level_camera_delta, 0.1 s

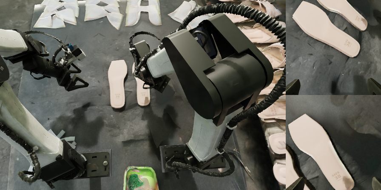R 56 632 279, 9 95 31, 85 8 -51, 93. L -231 599 265, 63 77 6, 51 -36 -78, 93. Camera 749, 3 95 30, 100 -3 0

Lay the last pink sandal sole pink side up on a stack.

R556483493479522510501 L500500500500500500501
